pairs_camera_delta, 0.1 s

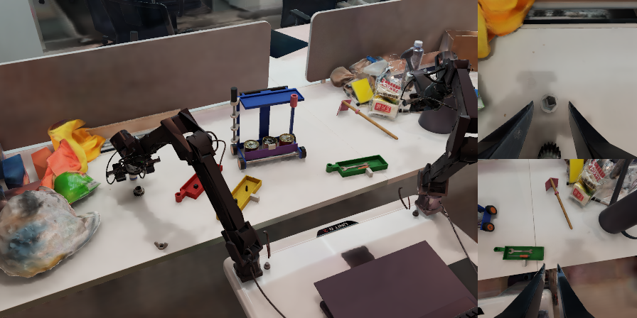R 564 -157 1386, -17 33 93, 96 -17 24, 17. L -352 47 1437, -26 27 93, 91 -26 33, 52. Camera 930, 0 -80 -60

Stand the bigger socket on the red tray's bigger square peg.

R: position x=+0 y=+0 z=+0 grip=-1 | L: position x=-4 y=+1 z=+8 rotation rx=+0.2 ry=-0.8 rz=+0.1 grip=+1
